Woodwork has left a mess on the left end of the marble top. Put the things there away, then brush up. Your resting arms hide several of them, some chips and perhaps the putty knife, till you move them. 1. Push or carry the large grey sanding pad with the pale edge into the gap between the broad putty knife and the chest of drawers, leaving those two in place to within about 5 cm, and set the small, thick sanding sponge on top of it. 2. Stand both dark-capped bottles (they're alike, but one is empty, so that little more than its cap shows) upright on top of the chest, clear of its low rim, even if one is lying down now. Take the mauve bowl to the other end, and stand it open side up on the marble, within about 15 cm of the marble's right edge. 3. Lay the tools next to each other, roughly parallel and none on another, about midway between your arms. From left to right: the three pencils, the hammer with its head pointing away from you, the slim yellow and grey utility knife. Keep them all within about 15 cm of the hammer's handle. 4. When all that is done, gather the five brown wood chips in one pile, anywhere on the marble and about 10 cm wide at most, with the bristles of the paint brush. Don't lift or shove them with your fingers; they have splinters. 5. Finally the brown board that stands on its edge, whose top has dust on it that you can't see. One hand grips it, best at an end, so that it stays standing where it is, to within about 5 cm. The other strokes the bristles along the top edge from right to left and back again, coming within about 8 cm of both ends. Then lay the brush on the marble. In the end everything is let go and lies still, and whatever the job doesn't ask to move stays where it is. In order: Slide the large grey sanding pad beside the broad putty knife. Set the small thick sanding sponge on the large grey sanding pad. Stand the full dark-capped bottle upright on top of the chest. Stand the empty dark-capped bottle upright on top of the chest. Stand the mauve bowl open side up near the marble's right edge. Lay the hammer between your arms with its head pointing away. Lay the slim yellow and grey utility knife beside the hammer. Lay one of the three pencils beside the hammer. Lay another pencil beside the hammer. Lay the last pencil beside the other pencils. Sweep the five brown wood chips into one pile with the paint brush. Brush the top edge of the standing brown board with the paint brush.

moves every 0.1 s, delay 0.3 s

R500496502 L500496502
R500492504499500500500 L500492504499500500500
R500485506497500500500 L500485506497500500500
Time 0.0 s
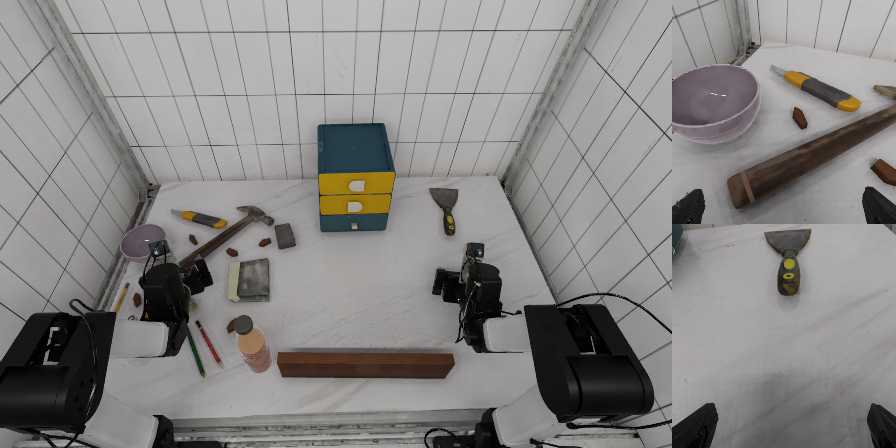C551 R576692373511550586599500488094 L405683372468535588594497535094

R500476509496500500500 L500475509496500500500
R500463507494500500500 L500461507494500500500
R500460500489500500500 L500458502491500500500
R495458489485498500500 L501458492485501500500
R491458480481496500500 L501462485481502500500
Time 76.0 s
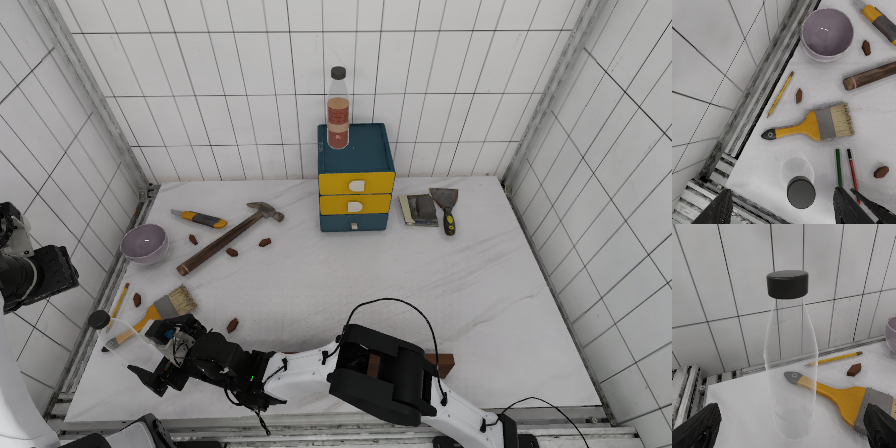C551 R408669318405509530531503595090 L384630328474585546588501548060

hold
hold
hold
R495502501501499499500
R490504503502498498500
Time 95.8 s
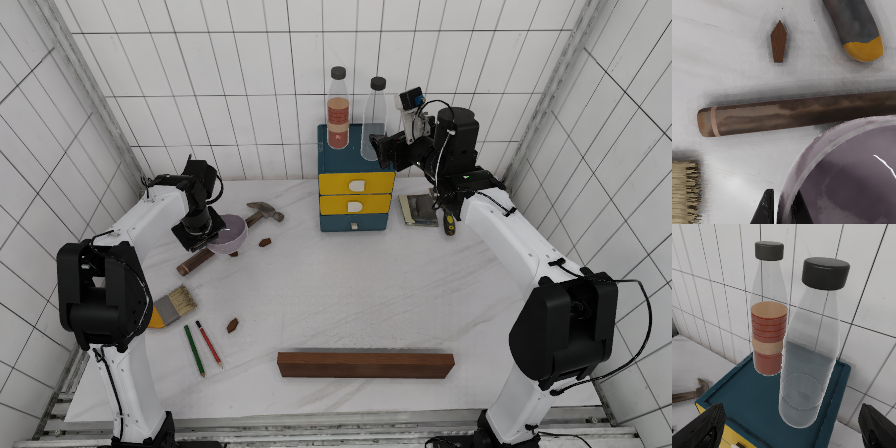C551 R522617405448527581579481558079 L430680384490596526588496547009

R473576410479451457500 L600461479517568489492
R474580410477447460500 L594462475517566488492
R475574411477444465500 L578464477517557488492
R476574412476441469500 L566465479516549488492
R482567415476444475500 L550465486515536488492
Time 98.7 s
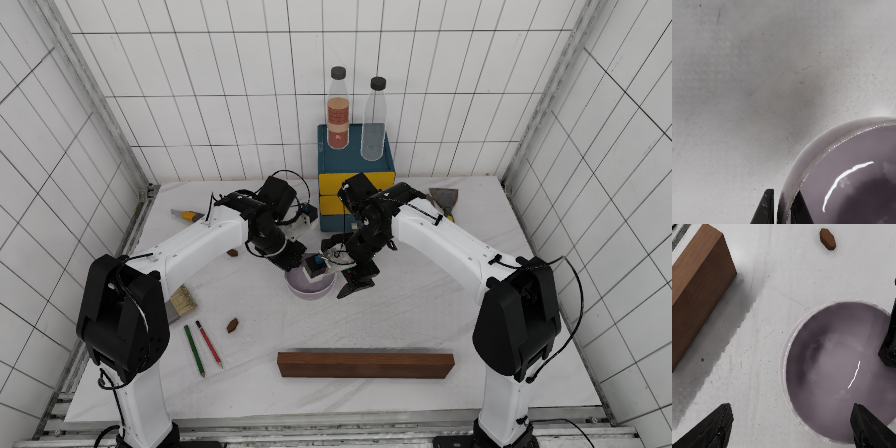C551 R496666348450586487451484586075 L477677368530593520576489436009

R501504496497500499500 L517465503509505488492
R501503497497500499500 L517465503509505489492
R500503497 L516468503508505489492
R500503497 L515474502507505491492
R500503497 L514477503506504492492
R500503497 L514477503506504492492
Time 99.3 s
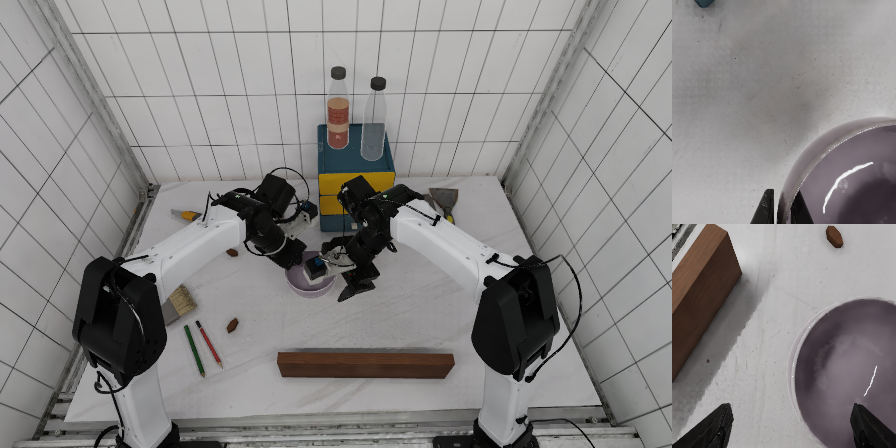C551 R496666348451586487451485586075 L478674368533592522575489435009

R500503497 L513477503506504492492
R500503497 L513477503506504492492
R499507497 L513477503506504492492
R498510497 L513478503506504492492
R496515497 L513477503506504492492
R494518498 L512478503506503492492
R493516501 L510480503505503493492
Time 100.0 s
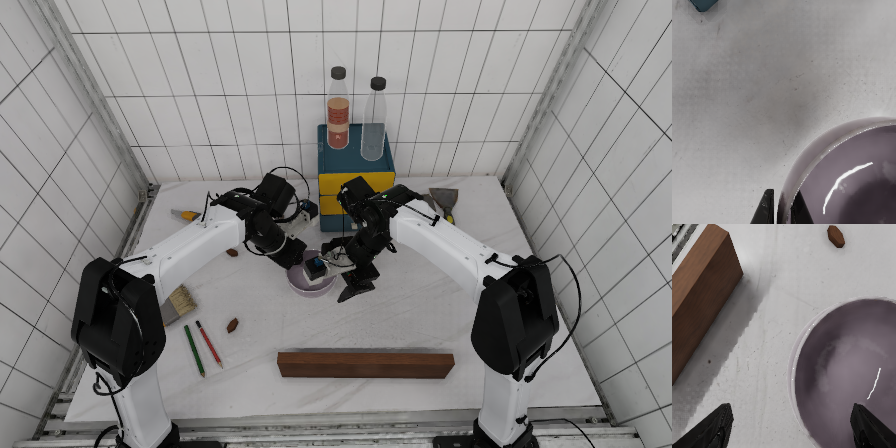C551 R496667347451586485451487586075 L478674368534591522574488434009

R493513503 L510481503505502494492
R495507504 L509482503505502494492
R496503504 L509483503505502494492
R497502503 L509483503505502494492
R498502502 L508483502504502495492
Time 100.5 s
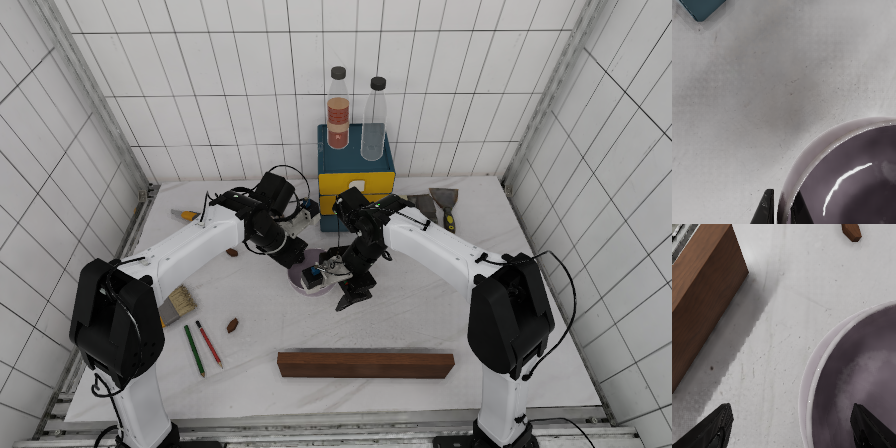C551 R495673345452586483451490586075 L479673368536591522573488433009

R499502502 L508483502504502495492
R499502501 L508483502504502495492
R499502501 L508483502504502495492
R499502501 L508483502504502495492
R499501502 L508483502504502495492
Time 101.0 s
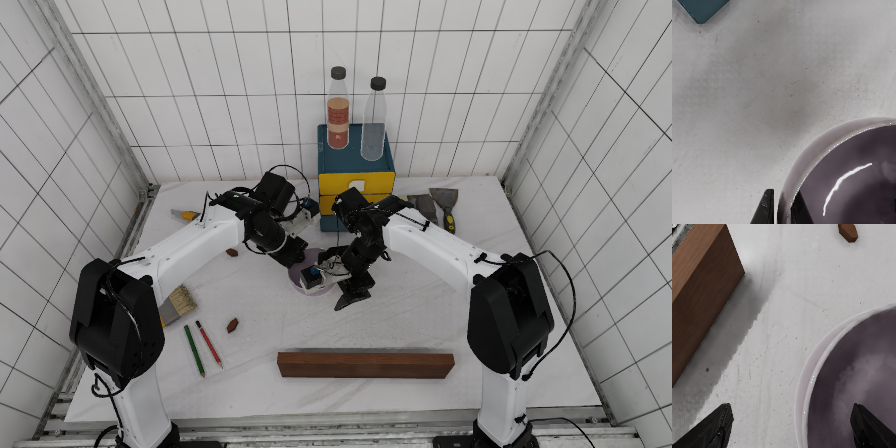C551 R495673346452586484451489586075 L479672368536590523573487433009

R499501502 L508484502504502495492
L506486503504502496492
R500502501 L505488503503501496492
R502502501 L504490504503501497492
R502502501 L504490504503500497492
R502502501 L503490504503500497492
R502502501 L504490504503500497492
